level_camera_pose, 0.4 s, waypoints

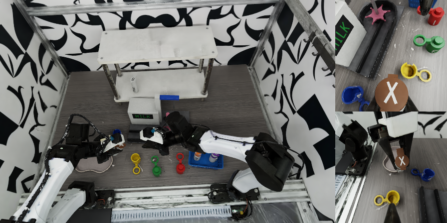R -106 761 307, -90 43 -10, -10 1 99, 0. L -224 796 317, 64 69 33, 32 16 -94, 29. Camera 933, -2 85 53, 100 2 0
R473690327410543490490501599000 L444699329564569533532516406029

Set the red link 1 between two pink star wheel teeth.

L423707324512597521517519403018
